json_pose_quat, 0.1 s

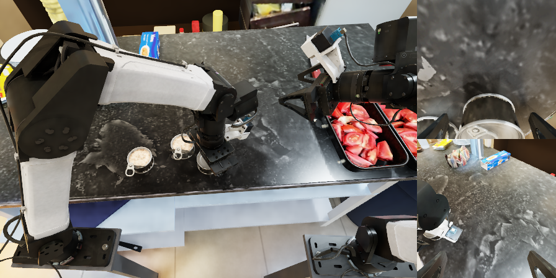R 307 -175 197, 49 71 -51, 82 -58 -2, 94. L 222 7 22, -1 2 -100, -84 -54 0, 94. Camera -80 -1 562, 56 3 -83, 3 -100 -1
{"right": {"position": [0.307, -0.175, 0.197], "rotation": [0.234, -0.774, -0.396, -0.434], "gripper": 0.094}, "left": {"position": [0.222, 0.007, 0.022], "rotation": [0.006, -0.879, 0.477, 0.009], "gripper": 0.094}}

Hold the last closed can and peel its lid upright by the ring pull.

{"right": {"gripper": 0.095}, "left": {"position": [0.219, 0.003, 0.023], "rotation": [-0.001, -0.877, 0.480, 0.011]}}
